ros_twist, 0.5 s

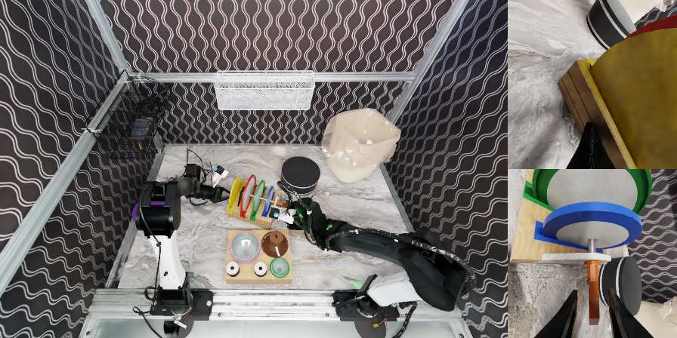R 308 -63 104, 74 37 -55, 65 -23 72, 35. L 395 167 48, 18 -84 -51, -62 -50 61, 0. Camera -130 56 870, 63 1 -77, 1 -100 -1

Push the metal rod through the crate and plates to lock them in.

right_twist: {linear: {x: -0.020, y: 0.000, z: 0.010}, angular: {x: -0.02, y: 0.01, z: 0.01}}
right_gripper: {position: 0.036}
left_twist: {linear: {x: 0.000, y: 0.000, z: 0.000}, angular: {x: 0.00, y: 0.00, z: 0.00}}
left_gripper: {position: 0.000}
